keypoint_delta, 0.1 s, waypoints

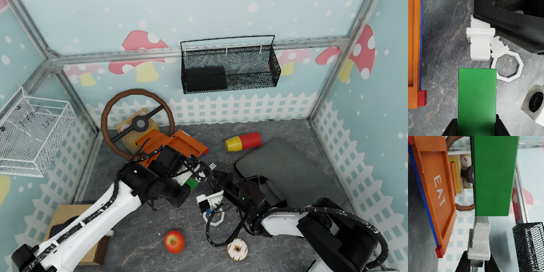R -10 677 391, -74 2 67, 1 -100 4, 10. L -91 658 315, 28 91 31, 75 0 -66, 31. Camera 861, -3 77 64, 100 3 0

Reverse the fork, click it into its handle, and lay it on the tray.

R498497499501486501501506500 L498500500480500521526500480
